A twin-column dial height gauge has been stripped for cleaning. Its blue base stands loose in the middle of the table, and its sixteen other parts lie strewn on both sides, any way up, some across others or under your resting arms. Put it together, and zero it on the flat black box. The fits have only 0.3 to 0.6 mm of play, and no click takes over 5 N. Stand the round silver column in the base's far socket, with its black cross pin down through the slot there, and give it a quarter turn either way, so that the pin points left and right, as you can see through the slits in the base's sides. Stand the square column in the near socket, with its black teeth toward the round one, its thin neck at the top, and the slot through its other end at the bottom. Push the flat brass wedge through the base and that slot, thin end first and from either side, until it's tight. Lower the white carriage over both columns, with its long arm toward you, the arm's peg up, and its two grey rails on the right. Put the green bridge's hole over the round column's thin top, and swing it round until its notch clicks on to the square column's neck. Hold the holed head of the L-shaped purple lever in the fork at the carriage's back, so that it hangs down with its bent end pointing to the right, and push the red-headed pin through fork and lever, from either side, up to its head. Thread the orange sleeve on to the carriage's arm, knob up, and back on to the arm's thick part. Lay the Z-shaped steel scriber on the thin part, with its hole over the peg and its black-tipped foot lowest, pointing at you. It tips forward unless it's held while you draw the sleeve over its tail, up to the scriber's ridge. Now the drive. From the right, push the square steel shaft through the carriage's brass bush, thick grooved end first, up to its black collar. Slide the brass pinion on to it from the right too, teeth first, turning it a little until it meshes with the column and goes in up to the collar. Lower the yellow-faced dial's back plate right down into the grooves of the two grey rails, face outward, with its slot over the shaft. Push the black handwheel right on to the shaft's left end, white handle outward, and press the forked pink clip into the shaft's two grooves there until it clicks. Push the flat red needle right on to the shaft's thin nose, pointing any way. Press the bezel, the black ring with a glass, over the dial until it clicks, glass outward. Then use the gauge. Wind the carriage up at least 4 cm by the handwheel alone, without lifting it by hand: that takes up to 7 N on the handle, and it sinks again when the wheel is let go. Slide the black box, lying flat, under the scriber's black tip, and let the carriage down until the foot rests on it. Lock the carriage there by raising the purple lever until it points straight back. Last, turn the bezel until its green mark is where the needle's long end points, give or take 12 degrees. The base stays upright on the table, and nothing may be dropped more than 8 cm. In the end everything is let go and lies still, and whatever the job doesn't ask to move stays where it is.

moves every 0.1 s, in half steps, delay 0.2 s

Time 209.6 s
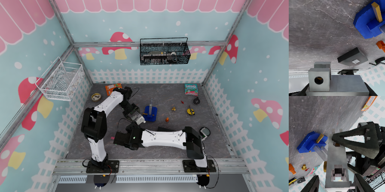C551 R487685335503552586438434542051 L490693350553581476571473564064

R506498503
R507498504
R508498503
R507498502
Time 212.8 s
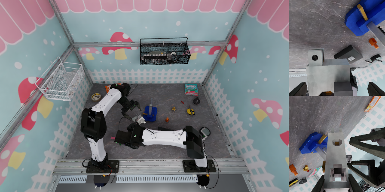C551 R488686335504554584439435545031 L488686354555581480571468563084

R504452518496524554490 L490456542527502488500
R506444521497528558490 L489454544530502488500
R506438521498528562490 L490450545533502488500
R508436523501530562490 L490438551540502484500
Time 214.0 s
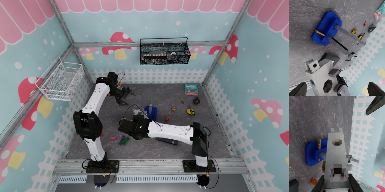C551 R489678345503558582501418558031 L482668372572569507559434546084

R515440533510532563490 L501482507511502497500
R515440533511532561490 L501484504510502499500
R516442532511534561490 L500486500507500499500
R517446533512534560490 L500490500
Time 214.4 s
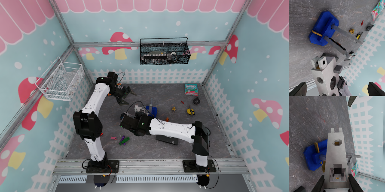C551 R491674350504557582528421554031 L482667373573568508559432543084

R520444533514536561490 L500494500
R522440535517536564490
R523436536519538564490 L500510500
R526436536521538563490 L499510501
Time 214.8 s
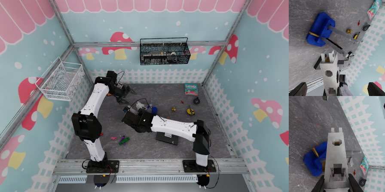C551 R493672355505557582552428546031 L482665373573567510559430540084

R529438536522538561490 L500510500
R529440536521538560490 L499510499
R532440536524538560490 L499510499
R534440533524538560490 L499508499
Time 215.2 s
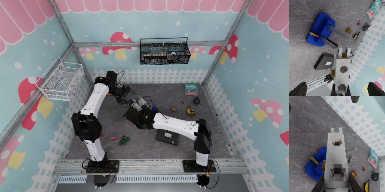C551 R496668360507554584574441532031 L482665373573567511559430540084

R536440535525538562490 L500508500
R537440534525538562490 L500506500
R540444534525538559490 L500506500
R539446532527538557490 L500506500
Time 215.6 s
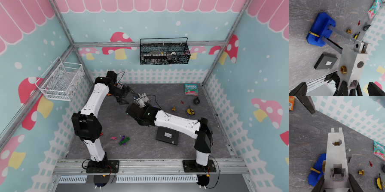C551 R499664365509551585588456517031 L482665373573567510559430541084

R540448531527538557490 L499504501
R542446529528538559490 L499504501
R538462525527534552490
R532474519524528543490
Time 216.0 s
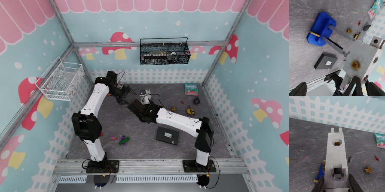C551 R504660371513548587598479497031 L482665373573567510558430541084

R525478512520520533490
R518480508518514525490
R515478505515510519490
R514480503515508516490
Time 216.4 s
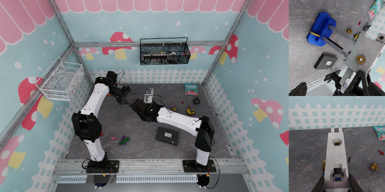C551 R508662374516545588599491487031 L482666373573567510558430542084

R514486503512506513490
R513490502511504512490
R511492500508502509490
R511490500507502507490
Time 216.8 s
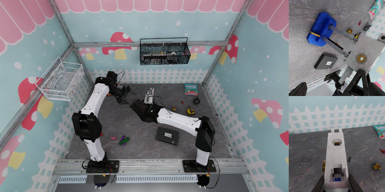C551 R508662374516543589599495484031 L482666373573567510558430542084

R510490502505502506490
R510490502504502504490
R508490500504502504490
R510490499504502504490
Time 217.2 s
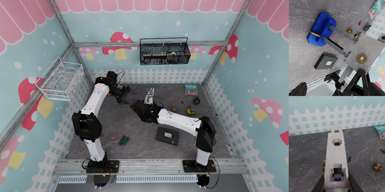C551 R508662374516542589599497484031 L482666373573567510558430542084

R508490500504502504490
R508490500
R504490502
R501486501504500504490
R500484500504500504490
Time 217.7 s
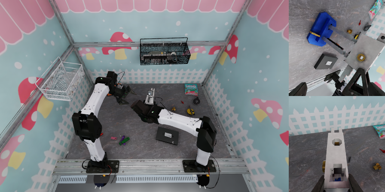C551 R510663374517542589598496483031 L482666373573567510558430542084

R500488500
R500494500
hold
hold
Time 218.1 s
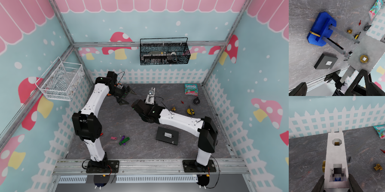C551 R510661374516541590599500483031 L482666373573567510558431542084

hold
R500508500
R500514500
R500514500
R500516500
R499516501500502500490
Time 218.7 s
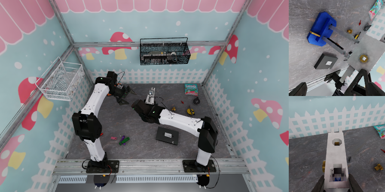C551 R510662374516541590599500483031 L482666373573567510558431542084

R500514500
R500510500
R499510501
R499510501
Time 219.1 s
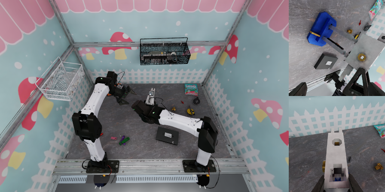C551 R510663374516541590599500483031 L482666373573567510558431542084

R499510501
R499510501
R499510501
R499510501
R499510501
R499510501
R499510501
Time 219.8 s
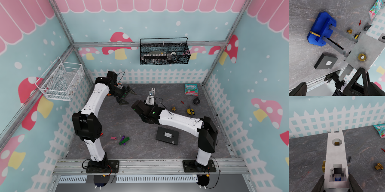C551 R510663374516541590598500482031 L482666373573567510559431542084

R499510501
R499508501
R499506501
hold
hold
